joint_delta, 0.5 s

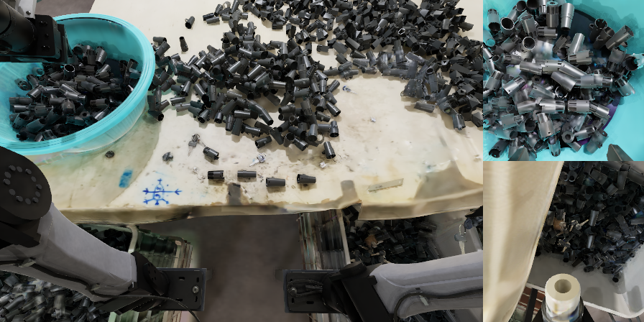R joints -67 118 88 -62 1 -6, 149 -530 41, -3 6 -100, -87 -49 0, 23. L joints 25 107 112 -63 1 19, 423 386 249, 46 21 -86, 14 -98 -17, 59. Camera 52 2 563, 42 1 -91, 1 -100 -1

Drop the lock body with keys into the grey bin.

R384490425593502381477 L500500500500500500501
